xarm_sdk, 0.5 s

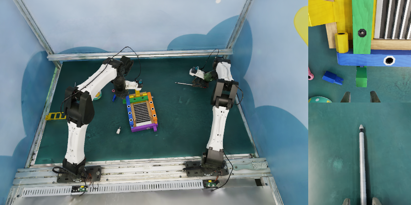R 520 -327 24, 16 67 -73, 97 -24 -1, 23. L 385 101 112, 3 -2 -100, -98 -18 -3, 21. Camera -196 -40 946, 54 -3 -84, -5 -100 0
right.set_servo_cartesian([519.8, -327.2, 23.8, -179.5, -43.5, 75.7])
right.set_gripper_position(220)
left.set_servo_cartesian([385.3, 101.4, 111.7, -178.3, -1.4, -79.7])
left.set_gripper_position(201)

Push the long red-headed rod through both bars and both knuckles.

right.set_servo_cartesian([524.8, -316.9, 13.8, -180.4, -43.4, 76.6])
right.set_gripper_position(224)
left.set_servo_cartesian([385.2, 101.3, 111.7, -178.3, -1.4, -79.7])
left.set_gripper_position(192)
